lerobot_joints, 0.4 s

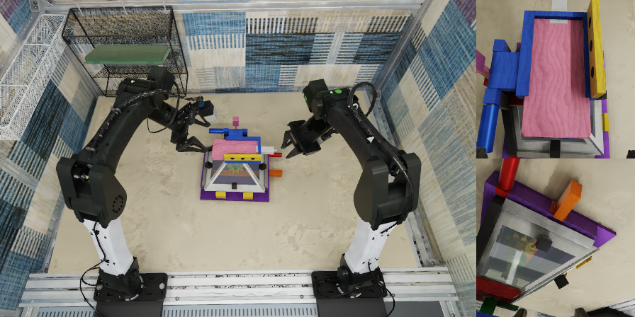R joints 12 108 96 -72 -26 78, 356 -153 164, -1 45 -89, -91 -38 -18, 30. L joints -15 112 110 -75 42 72, 370 92 230, -2 -69 -72, -100 2 1, 86. Camera -102 -11 898, 51 1 -86, -1 -100 -2
{"right_j1.pos": 12.0, "right_j2.pos": 107.6, "right_j3.pos": 96.1, "right_j4.pos": -71.8, "right_j5.pos": -26.3, "right_j6.pos": 78.2, "right_grip.pos": 32, "left_j1.pos": -14.7, "left_j2.pos": 111.6, "left_j3.pos": 109.7, "left_j4.pos": -74.9, "left_j5.pos": 42.3, "left_j6.pos": 71.9, "left_grip.pos": 92}

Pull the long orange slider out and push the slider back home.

{"right_j1.pos": 11.5, "right_j2.pos": 107.7, "right_j3.pos": 87.7, "right_j4.pos": -62.7, "right_j5.pos": -22.9, "right_j6.pos": 96.9, "right_grip.pos": 32, "left_j1.pos": -14.7, "left_j2.pos": 111.6, "left_j3.pos": 109.7, "left_j4.pos": -74.8, "left_j5.pos": 42.3, "left_j6.pos": 71.9, "left_grip.pos": 93}
